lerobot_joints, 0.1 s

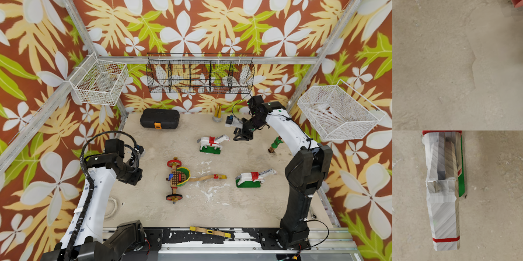R joints 12 119 114 -72 -25 -63, 427 -142 163, 12 45 -88, 98 -21 3, 39. L joints 11 66 57 -67 8 31, 221 324 140, 24 -9 -97, -35 -94 0, 32. Camera -50 65 799, 63 0 -78, 0 -100 0
{"right_j1.pos": 12.0, "right_j2.pos": 118.8, "right_j3.pos": 114.4, "right_j4.pos": -71.6, "right_j5.pos": -24.8, "right_j6.pos": -63.3, "right_grip.pos": 42, "left_j1.pos": 11.5, "left_j2.pos": 65.9, "left_j3.pos": 56.6, "left_j4.pos": -67.3, "left_j5.pos": 8.3, "left_j6.pos": 30.8, "left_grip.pos": 34}

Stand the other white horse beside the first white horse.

{"right_j1.pos": 11.6, "right_j2.pos": 120.7, "right_j3.pos": 117.1, "right_j4.pos": -74.5, "right_j5.pos": -27.8, "right_j6.pos": -65.8, "right_grip.pos": 42, "left_j1.pos": 11.5, "left_j2.pos": 65.9, "left_j3.pos": 56.6, "left_j4.pos": -67.3, "left_j5.pos": 8.3, "left_j6.pos": 30.8, "left_grip.pos": 34}
